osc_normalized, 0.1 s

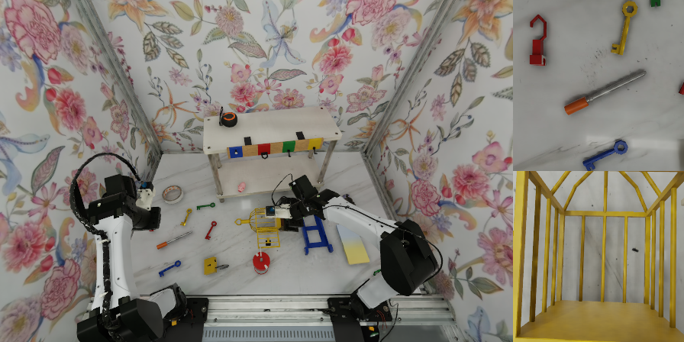R 289 -55 108, 18 51 -84, 97 5 23, 80. L 224 379 215, 35 2 -94, 5 -100 -1, 28. Camera -110 31 878, 64 1 -77, 0 -100 -1

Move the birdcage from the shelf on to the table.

[-0.002, -0.027, -0.062, -0.008, 0.027, -0.002, 0.15, 0.000, 0.000, 0.000, -0.007, 0.001, -0.002, 0.38]
